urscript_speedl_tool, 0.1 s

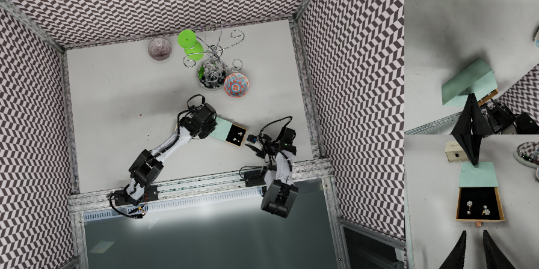R 215 1456 117, -71 65 27, 38 3 93, 28. L 50 1443 186, 46 88 6, 69 -40 60, 2. Camera 1495, 0 99 10, 100 0 0

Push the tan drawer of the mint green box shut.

speedl(in_tool([0.014, 0.004, 0.053, -0.02, 0.00, -0.04]), a=5) # right
rq_move(178) # right
speedl(in_tool([0.000, 0.000, 0.004, 0.00, 0.00, 0.00]), a=5) # left
rq_move(251) # left
